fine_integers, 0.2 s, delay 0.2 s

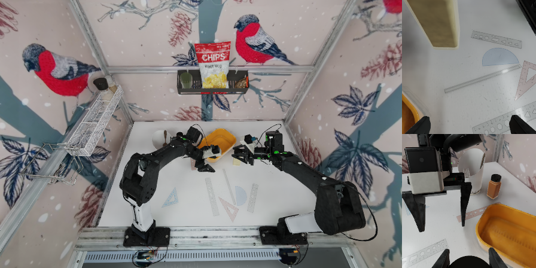R 323 -107 216, 27 91 -31, 96 -29 -1, 40. L 301 -3 147, -12 -77 -63, -99 14 2, 75. Camera -123 63 880, 65 -1 -76, -1 -100 0
32335,-10652,21566,-16861,-12467,-12069,3952,30083,-274,14665,15520,-17801,7189,7512

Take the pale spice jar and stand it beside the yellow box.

36176,-14068,20752,-16923,-12160,-12229,2425,29758,1476,15019,15009,-17829,7172,7564
